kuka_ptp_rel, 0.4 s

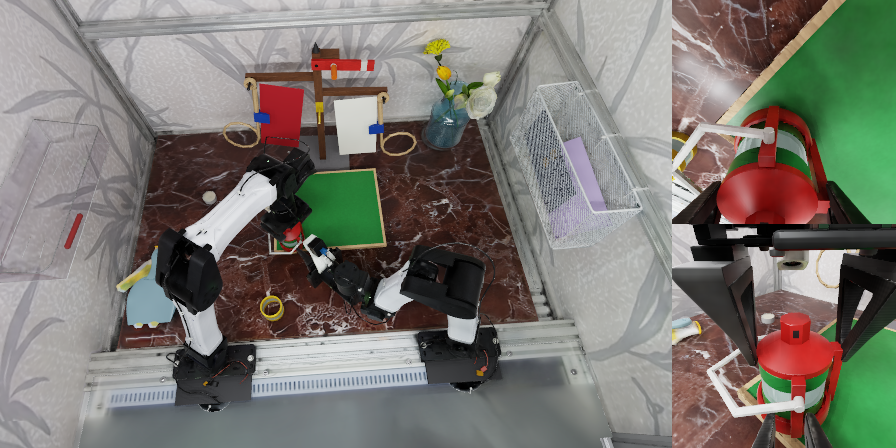R joints 66 107 31 68 23 3, 243 70 119, 73 67 -13, 67 -74 0, 21. L joints -35 108 96 -78 1 -80, 289 100 144, -1 -2 -100, 70 -71 1, 66. Camera -135 4 987, 45 -2 -89, -7 -100 -1

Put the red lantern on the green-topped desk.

R: PTP_REL {A1 -0.03, A2 1.49, A3 1.83, A4 -0.05, A5 0.06, A6 -0.37}
R: GRIP(20.1)
L: GRIP(54.7)
